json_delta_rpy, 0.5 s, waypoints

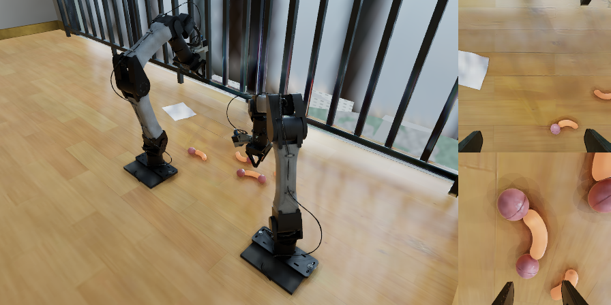R 229 -33 80, -1 -2 -100, 98 18 -2, 45. L 272 347 318, 49 0 -87, 0 -100 0, 92. Camera -545 -564 788, 61 54 -58, 67 -75 1

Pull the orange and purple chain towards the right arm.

{"right": {"position": {"x": 1.8, "y": 14.1, "z": -0.8}, "rotation": {"roll": 0.4, "pitch": -0.5, "yaw": 3.5}, "grip": 0.48}}
